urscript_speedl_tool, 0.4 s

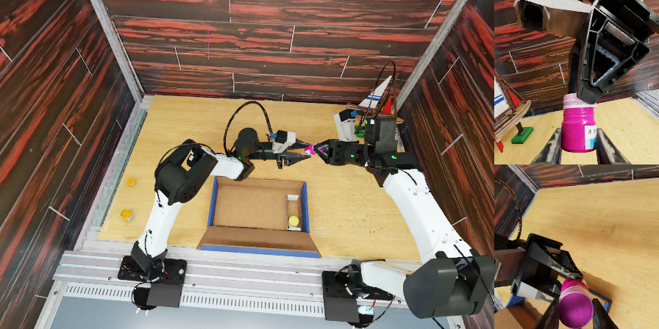R 222 627 469, -56 58 60, 83 43 36, 31. L 190 658 483, 98 -16 -11, -8 21 -97, 31. Camera 883, 1 84 55, 100 -1 0

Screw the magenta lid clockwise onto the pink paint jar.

speedl(in_tool([-0.006, -0.002, 0.014, 0.00, 0.00, 0.00]), a=5) # right
rq_move(200) # right
speedl(in_tool([-0.001, 0.000, 0.000, 0.00, -0.01, 0.00]), a=5) # left
rq_move(201) # left
